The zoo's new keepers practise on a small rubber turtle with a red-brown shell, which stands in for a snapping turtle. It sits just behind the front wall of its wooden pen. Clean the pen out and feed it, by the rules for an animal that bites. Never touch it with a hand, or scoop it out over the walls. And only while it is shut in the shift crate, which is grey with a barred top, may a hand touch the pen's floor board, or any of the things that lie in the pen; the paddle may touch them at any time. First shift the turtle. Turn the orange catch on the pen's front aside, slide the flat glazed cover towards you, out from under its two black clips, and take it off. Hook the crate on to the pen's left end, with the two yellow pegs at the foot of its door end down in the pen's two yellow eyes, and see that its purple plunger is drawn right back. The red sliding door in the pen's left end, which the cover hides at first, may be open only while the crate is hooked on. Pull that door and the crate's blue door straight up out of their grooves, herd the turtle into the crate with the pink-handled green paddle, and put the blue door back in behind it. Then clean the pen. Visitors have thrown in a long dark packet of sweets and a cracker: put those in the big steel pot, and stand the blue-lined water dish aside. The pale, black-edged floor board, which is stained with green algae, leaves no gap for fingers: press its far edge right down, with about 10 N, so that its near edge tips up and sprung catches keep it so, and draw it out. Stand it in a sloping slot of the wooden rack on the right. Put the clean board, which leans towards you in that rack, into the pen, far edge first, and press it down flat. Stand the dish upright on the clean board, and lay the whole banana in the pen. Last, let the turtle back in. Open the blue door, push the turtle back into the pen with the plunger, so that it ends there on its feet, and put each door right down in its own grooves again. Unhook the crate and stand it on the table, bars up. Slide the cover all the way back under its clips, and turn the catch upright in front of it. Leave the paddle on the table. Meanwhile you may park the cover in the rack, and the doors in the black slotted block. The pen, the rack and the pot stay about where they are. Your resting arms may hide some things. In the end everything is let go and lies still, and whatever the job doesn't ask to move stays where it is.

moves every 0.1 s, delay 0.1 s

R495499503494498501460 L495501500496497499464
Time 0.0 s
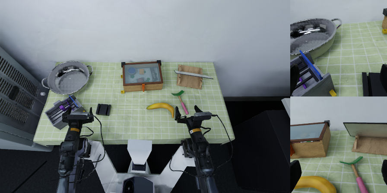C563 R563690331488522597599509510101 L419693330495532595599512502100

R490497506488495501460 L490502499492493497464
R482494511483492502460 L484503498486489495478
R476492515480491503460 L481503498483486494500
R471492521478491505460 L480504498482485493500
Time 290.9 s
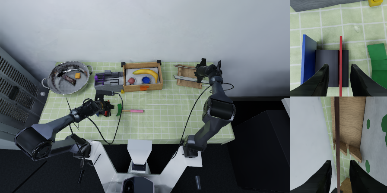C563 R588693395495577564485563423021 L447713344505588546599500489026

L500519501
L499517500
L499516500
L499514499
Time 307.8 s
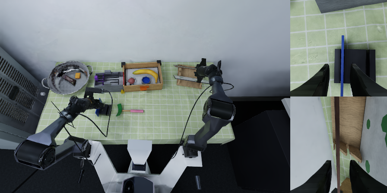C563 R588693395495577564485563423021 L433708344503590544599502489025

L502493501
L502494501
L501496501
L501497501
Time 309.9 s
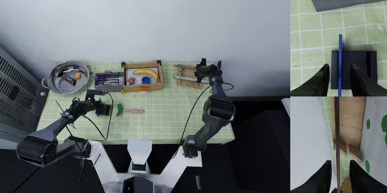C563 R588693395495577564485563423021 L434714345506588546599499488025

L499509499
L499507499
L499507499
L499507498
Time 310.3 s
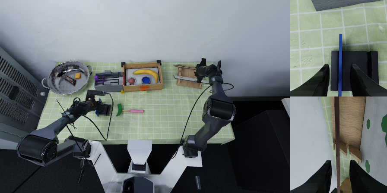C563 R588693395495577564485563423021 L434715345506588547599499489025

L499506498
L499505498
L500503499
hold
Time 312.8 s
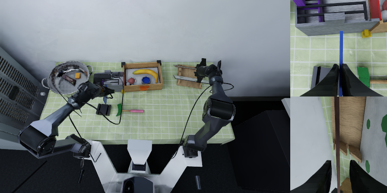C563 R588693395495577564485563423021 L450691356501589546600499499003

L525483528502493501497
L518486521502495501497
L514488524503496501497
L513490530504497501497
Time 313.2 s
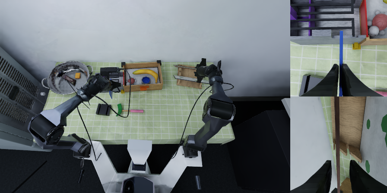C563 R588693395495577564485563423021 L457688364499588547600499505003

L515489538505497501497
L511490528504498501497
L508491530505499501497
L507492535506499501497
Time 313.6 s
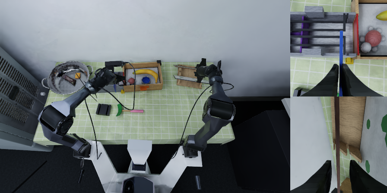C563 R588693395495577564485563423021 L462687374498587550600499507003

L506492531506500501497
L504495531506500501497
L503497530505500501497
L502496525505500501497
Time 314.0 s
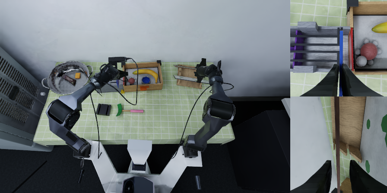C563 R588693395495577564485563423021 L465688383497585553600499507003

L500499521504500500497
L498501517503500500497
L497501516503500500497
L498500514
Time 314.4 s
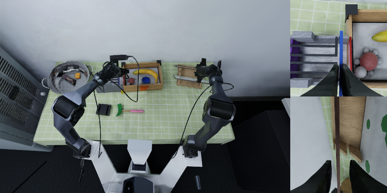C563 R588693395495577564485563423021 L465691388496584554600499508003

L499499511503500500497
L499499508503501500497
L499500507503501501497
L498502506
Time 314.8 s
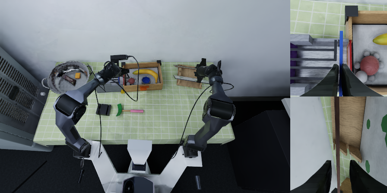C563 R588693395495577564485563423021 L465692390497584555600499507003

L497503505
L497501503
L497498503
L497496503
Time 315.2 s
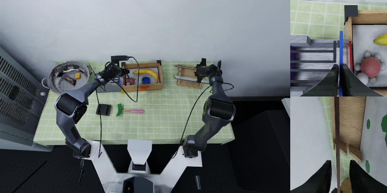C563 R588693395495577564485563423021 L465694391497584555600500506003

L497495503
L497495502
L497495502
L497496502
L498496502
L499497501
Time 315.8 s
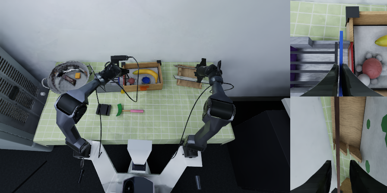C563 R588693395495577564485563423021 L465694391496583555600500507003

L500497500
L501497500
L501497500
L501498500
L501498500
L501498500
L501498500
L501498500
hold
L500503500499500500497
L500507501
L500510501498500501497
L500510500
L500513500497500501497
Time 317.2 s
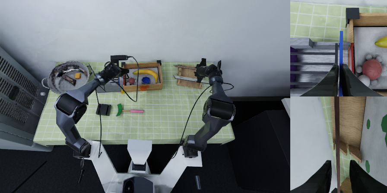C563 R588693395495577564485563423021 L465694391496583556600500507004

L500515500496500502497
L500518500496500502497
L500518500496500502497
L499515500496500502497
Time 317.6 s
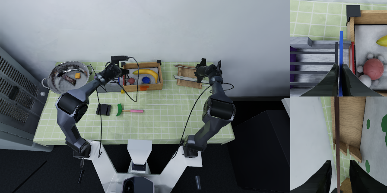C563 R588693395495577564485563423021 L465696392495584554600501507004

L499512500497500501497
L499510499
L499509499
L499509499
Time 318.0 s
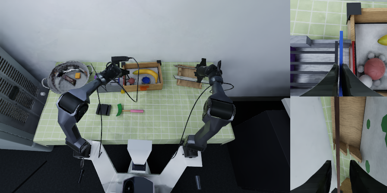C563 R588693395495577564485563423021 L465697392495584554600501507004

L499509499
L499508499
L499506499
L499504499
L499502499
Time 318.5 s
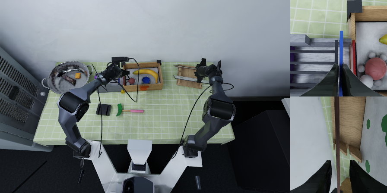C563 R588693395495577564485563423021 L465699392495585553600502507004

L499502499
L499502499
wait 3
L500506502496500499497
L500510504493500498497
L499511505494500498497
L500508504496500498497
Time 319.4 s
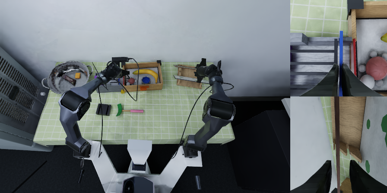C563 R588693395495577564485563423021 L465703393496588548600500507004

L501507502
L501507502
L501507502
L501508501
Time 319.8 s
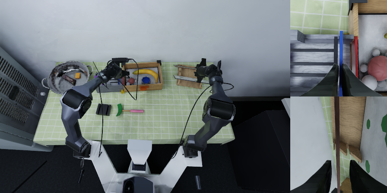C563 R588693395495577564485563423021 L464705393497589546600500507004

L501505501
L501505501
L501505502
L501507502
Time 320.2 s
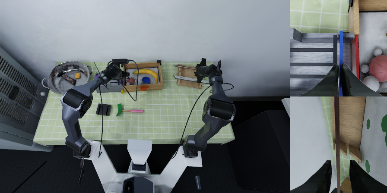C563 R588693395495577564485563423021 L465708393498589546600500506004

L501505501
hold
hold
hold
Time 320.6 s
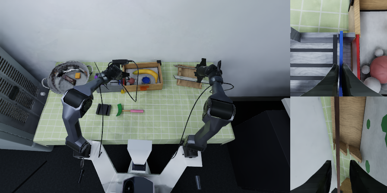C563 R588693395495577564485563423021 L465709393498589546600500506004

hold
L501500501500499500517
L501500501500500500517
L501499500500500500512
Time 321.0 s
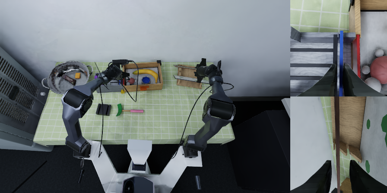C563 R588693395495577564485563423021 L464709393497589546600500507018

L501496501
L501483501
L500471501
L497465498
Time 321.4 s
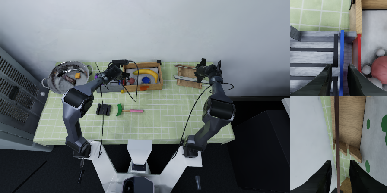C563 R588693395495577564485563423021 L464708393496589546600501507019

L494463494
L487472488498500499540
L479482483496500499540
L473490479494499498531
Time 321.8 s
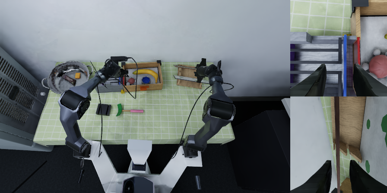C563 R588693395495577564485563423021 L461700391496589545600501506052

L472496477493500499512
L475497478493500499500
L480497481494500499500
L487496487496500498500
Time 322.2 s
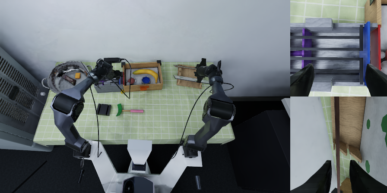C563 R588693395495577564485563423021 L452700385496592539600501507063

L490496489497500498500
L491496489
L491495489498500499500
L492495491
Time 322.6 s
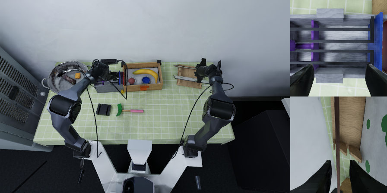C563 R588693395495577564485563423021 L449700383497593536600501507063

L493495492498500499500
L493496491
L493496491497500498500
L494495492
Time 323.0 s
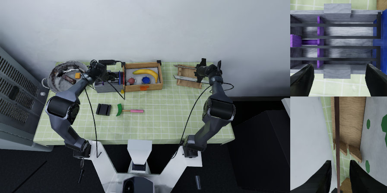C563 R588693395495577564485563423021 L447700381497594535600501507063

L497495494
L499495495
L500495496
L500495496
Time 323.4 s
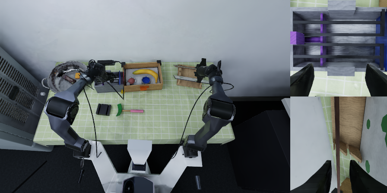C563 R588693395495577564485563423021 L446700380497594534600501507063

L500495496
L500496497
L500498498
hold
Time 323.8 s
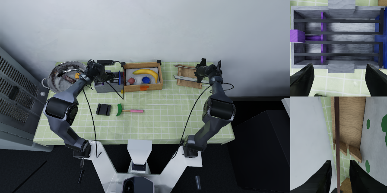C563 R588693395495577564485563423021 L446699380498594533600500507063

hold
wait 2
L501508500
L501515500
L501517501
